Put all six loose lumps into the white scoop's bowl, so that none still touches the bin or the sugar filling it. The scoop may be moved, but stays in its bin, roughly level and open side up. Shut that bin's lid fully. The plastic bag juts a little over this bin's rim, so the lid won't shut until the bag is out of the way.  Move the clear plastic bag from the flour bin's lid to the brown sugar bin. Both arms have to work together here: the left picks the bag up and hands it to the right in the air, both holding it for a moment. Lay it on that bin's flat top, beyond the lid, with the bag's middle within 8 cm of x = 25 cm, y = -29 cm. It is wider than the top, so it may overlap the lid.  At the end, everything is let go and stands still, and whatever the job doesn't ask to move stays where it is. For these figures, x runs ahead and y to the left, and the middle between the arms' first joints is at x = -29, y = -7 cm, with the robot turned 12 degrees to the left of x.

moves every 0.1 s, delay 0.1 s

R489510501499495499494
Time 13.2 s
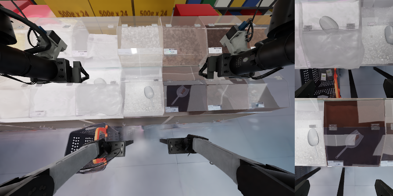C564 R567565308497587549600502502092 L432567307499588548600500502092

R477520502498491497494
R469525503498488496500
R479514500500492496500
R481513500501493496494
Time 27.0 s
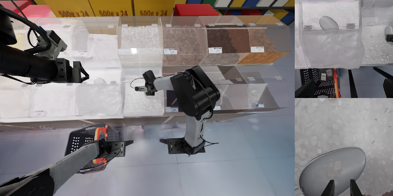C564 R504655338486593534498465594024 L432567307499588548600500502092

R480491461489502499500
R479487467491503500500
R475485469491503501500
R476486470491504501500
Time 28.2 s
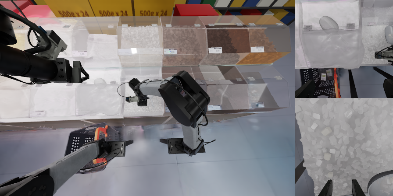C564 R492654313493600506499494600029 L432567307499588548600500502092

R495504486495501499500
R495503486495501499500
R494502486496501499500
R494502488496501499500
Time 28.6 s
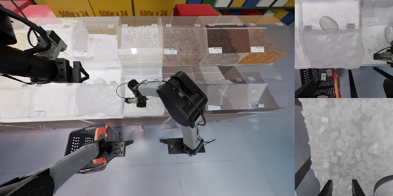C564 R491655310493600502499498600029 L432567307499588548600500502092

R496502491497501499500
R498502493
R499501494
R499501494
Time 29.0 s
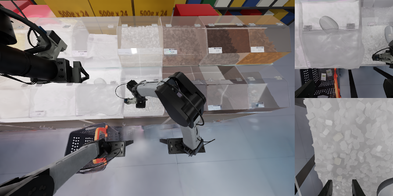C564 R490655309494600501500499600029 L432567307499588548600500502092

R499501494
R499501495
R499501497
R500501498
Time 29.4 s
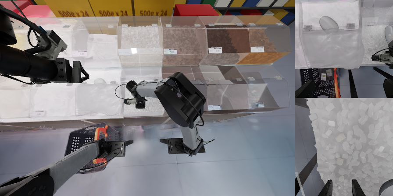C564 R490655308494600500500500600029 L432567307499588548600500502092

hold
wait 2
R500514499498499498500
R500529497496499496500
R501535496495499495500
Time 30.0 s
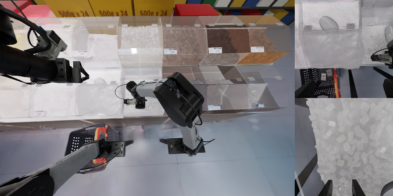C564 R490658307495600499500501600029 L432567307499588548600500502092

R500531497496499496500
R497518502
R495511504
R496506504501500501500
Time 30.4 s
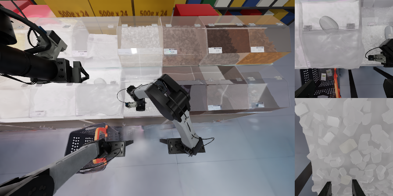C564 R491668305501600493500507600029 L432567307499588548600500502092

R497504503
R498502502500500500495
R499502501500500500495
R500502501500500500492
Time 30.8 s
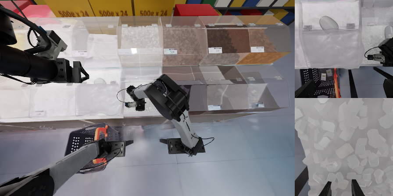C564 R490669306500600493500507600026 L432567307499588548600500502092

R500502500500500500492
R501502500500500500492
R501503499500500500492
R501503499499500500493
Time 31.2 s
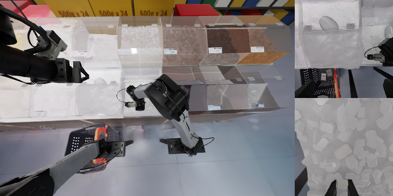C564 R490669306500600494500506600016 L432567307499588548600500502092

R502502498499500500494
R501502498499500500495
R502502498499500500495
R502502498499500500495
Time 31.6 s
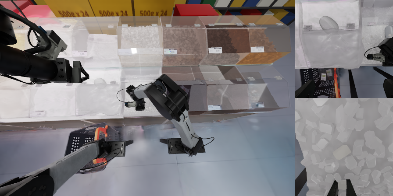C564 R489669307500600494500506600013 L432567307499588548600500502092

R502493498500500501506
R501484499501500502500
R501466500504500504500
R501448502507500507500
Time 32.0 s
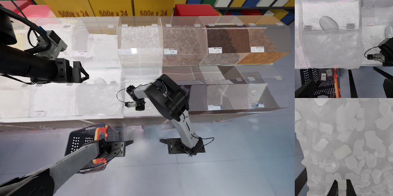C564 R490668306500600494500506600013 L432567307499588548600500502092

R497450507508500507500
R494461510507500506500
R498478506504500503500
R500485504503500501500
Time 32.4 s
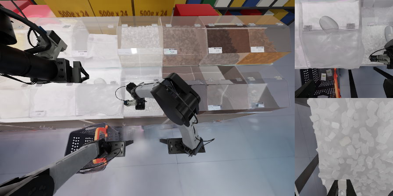C564 R489659306495600497500503600013 L432567307499588548600500502092

R500485504503500501500
R500485505503500501500
R499486505504500502500
R499488505504500502500
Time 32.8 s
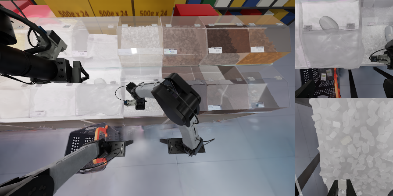C564 R489658306495600497500503600013 L432567307499588548600500502092

R501494503
R502499502
R502502502
R502501502
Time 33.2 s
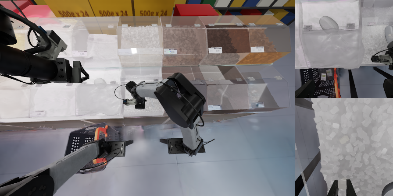C564 R489655306493600499500501600013 L432567307499588548600500502092

R501501502
R501501501
hold
hold
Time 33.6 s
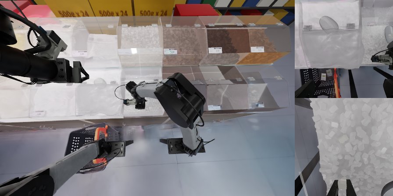C564 R489656307494600500500500600013 L432567307499588548600500502092

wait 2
R507497514504500499500
R515493527507500499500
R520490537511500499500
R514490529509500499500
R514492528509499498500
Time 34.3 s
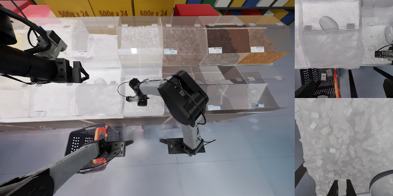C564 R494655315494600507502493600013 L432567307499588548600500502092

R516495530510498498500
R520495538512499498500
R517497528509499498500
R517498526508498497500
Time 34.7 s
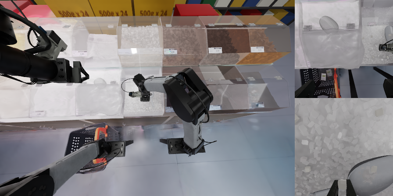C564 R499653325494598518503482598013 L432567307499588548600500502092

R517498529509498497500
R521498536511499497500
R518500527508499497500
R514509517502498496500
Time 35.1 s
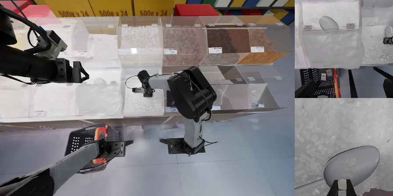C564 R504652336495596529503471596013 L432567307499588548600500502092

R509517511498498496500
R505526509496498497500
R502534507495499497500
R499534504495499497500
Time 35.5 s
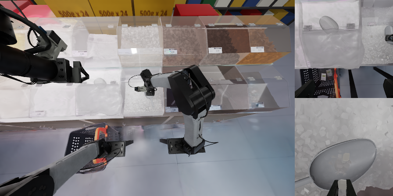C564 R508655339498596529501471596013 L432567307499588548600500502092

R496531504496499497500
R495520504498499499514
R495512504499499500513
R495507504499499500508
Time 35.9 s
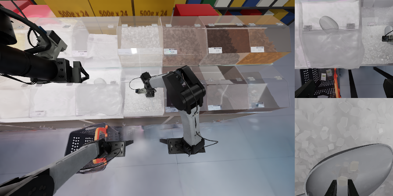C564 R508663339500597525500475597025 L432567307499588548600500502092

R496507504
R496507504
R497508502
R498493500501499500500
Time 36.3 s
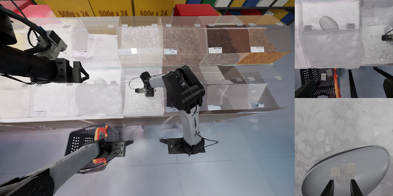C564 R508663340499597525500475597025 L432567307499588548600500502092

R499476499503500502500
R499465500505500503500
R498456500507500504500
R489466490502495507500
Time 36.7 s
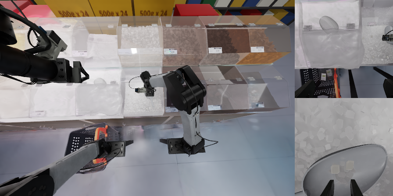C564 R508659340499596527500473596025 L432567307499588548600500502092

R482481476496489508500
R476493465491484510500
R470496459489482512500
R466493459489480513505
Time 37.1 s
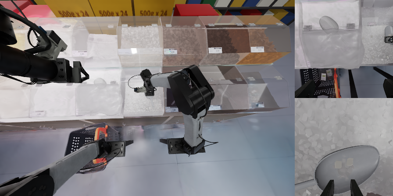C564 R505655336491597524494475597025 L432567307499588548600500502092

R464490460489480514505
R464492460489480515500
R465494459489480515500
R468496460489481515500
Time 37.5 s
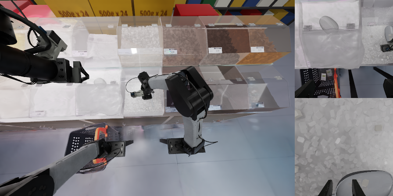C564 R495655326477597511479485597029 L432567307499588548600500502092

R472498462490483513500
R477501466490485511500
R484501473492490508500
R487504475492491506500
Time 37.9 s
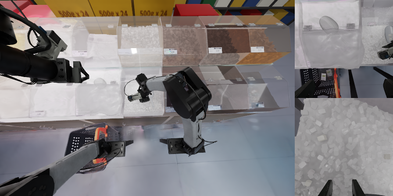C564 R488655319466594500466488593029 L432567307499588548600500502092

R489506476493492505500
R489507476493492505500
R490507477493493505500
R491507478493493504500
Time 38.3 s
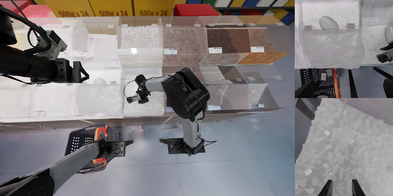C564 R485655316462592494461489591029 L432567307499588548600500502092

R492507479493494504500
R491507479493494504500
R492506481494494504500
R493504484495495503500
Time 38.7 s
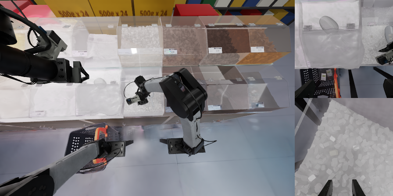C564 R483656313460591490457491590029 L432567307499588548600500502092

R495503486495497502500
R496502488496498502500
R496502488496498502500
R496502489496498502500
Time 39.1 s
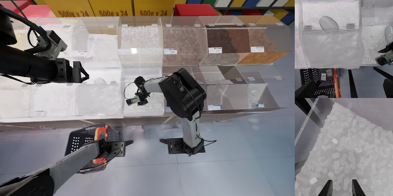C564 R482657312459591488456492589029 L432567307499588548600500502092

R497502490497498501500
R499502492
R501502495
R502502496
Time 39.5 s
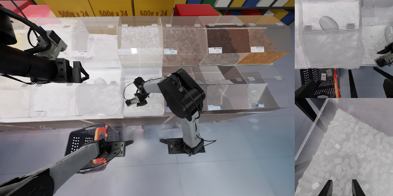C564 R481657310458590485454493589029 L432567307499588548600500502092

R502501498
hold
hold
hold
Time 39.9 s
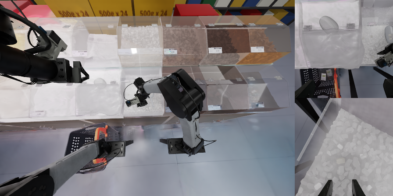C564 R481657309458590485454494589029 L432567307499588548600500502092

R496511498498499499508
R491523495497498498508
R488526495497497497500
R485520500
R484509507502499501500
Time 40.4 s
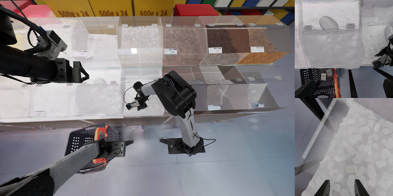C564 R481666305463590478451502587036 L432567307499588548600500502092

R485506509502499502500
R487505508
R490507505
R491504505
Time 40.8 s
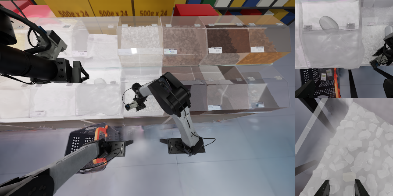C564 R479669305463590477450502587036 L432567307499588548600500502092

R492504506502500500500
R493504506502500499495
R495504506502501499495
R497504506502501499492
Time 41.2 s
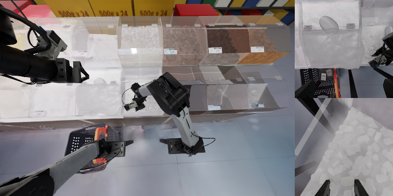C564 R477669305462589476449501586034 L432567307499588548600500502092

R497505506502501499492
R498505506502501499492
R499504506502501499492
R500504504501501498492
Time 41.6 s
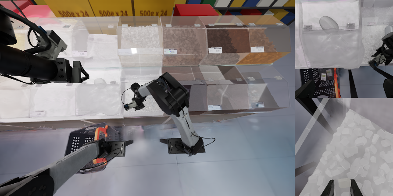C564 R476669305461589477449501586023 L432567307499588548600500502092

R501504504501501498492
R502504503501501498492
R503504501501500498493
R504504501501500498495
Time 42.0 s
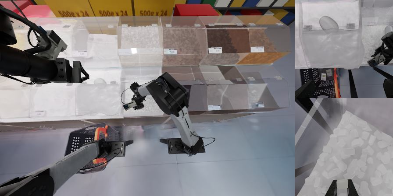C564 R475669306461589477450501587016 L432567307499588548600500502092

R503504501501500498495
R507496503502501499506
R510487505503502500500
R517471509505504501500
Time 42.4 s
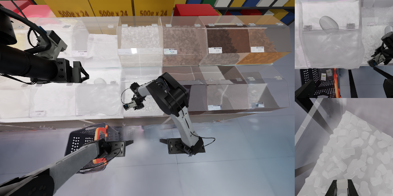C564 R475669306461589477450500587016 L432567307499588548600500502092

R523455512506505502500
R518456514506505503500
R505461513505503506500
R498472505503500506500
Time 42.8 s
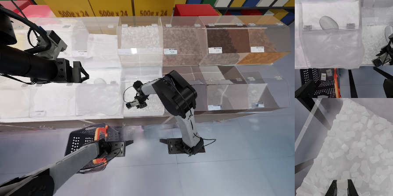C564 R482664308463591483454498589016 L432567307499588548600500502092

R498479500501499505500
R498479501501499505500
R498479501501499505500
R497480501501500505500
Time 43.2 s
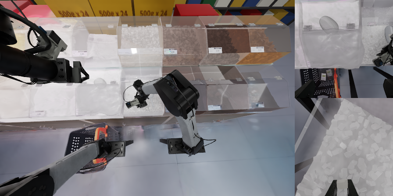C564 R482662309463591484454497589016 L432567307499588548600500502092

R496483502501500505500
R497490500500500504500
R499497499
hold
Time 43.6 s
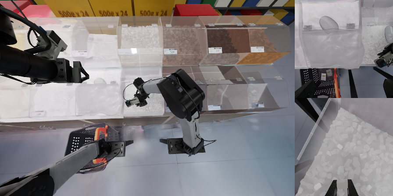C564 R481657309459590485454494589016 L432567307499588548600500502092

hold
hold
hold
R507494511505506497500
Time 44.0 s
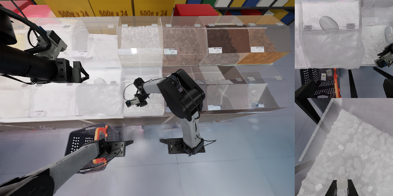C564 R481657309458590484454494589016 L432567307499588548600500502092

R515488521509511494500
R522485531513516491500
R525486538516519489500
R528494539516521488500
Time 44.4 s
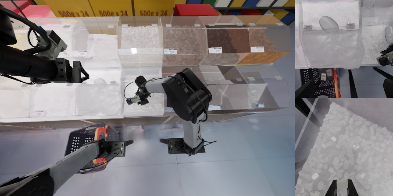C564 R485653314460592495461488591016 L432567307499588548600500502092

R531500538515522487500
R534503538515523486500
R534502539515523486500
R534500540516523487500
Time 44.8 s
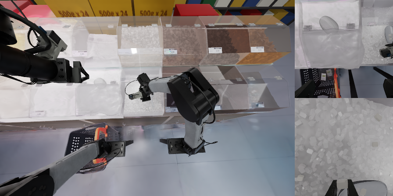C564 R492653325470594516477477594016 L432567307499588548600500502092

R534499541516523487500
R536500539516523486500
R536500539516523486500
R531508533511518489500
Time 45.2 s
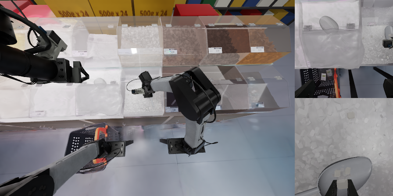C564 R500652337484592535492463593016 L432567307499588548600500502092

R527517526505512491500
R518528517500508492500
R509532512498505493500
R503531510498503494500
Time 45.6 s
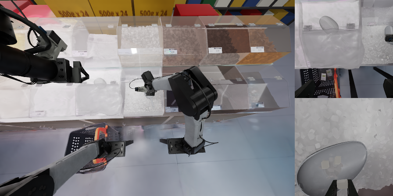C564 R507656342494591540499460592016 L432567307499588548600500502092

R502528509499503495500
R502520508500502496514
R502512508501502496513
R501507509502502497508
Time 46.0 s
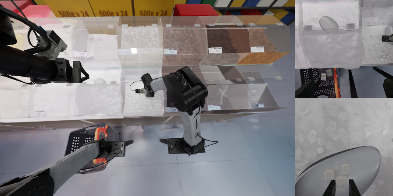C564 R508662342496593537498463593024 L432567307499588548600500502092

R501506509503502497500
R502507508502502497500
R503507507502502497500
R503492505503502498500
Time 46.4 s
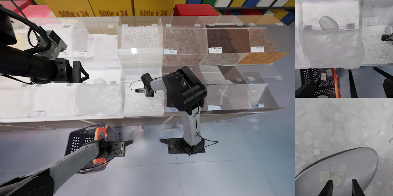C564 R508663344497593538498462593028 L432567307499588548600500502092

R502475504505502500500
R500464503506501502500
R498455503507501504500
R498465489501496505500
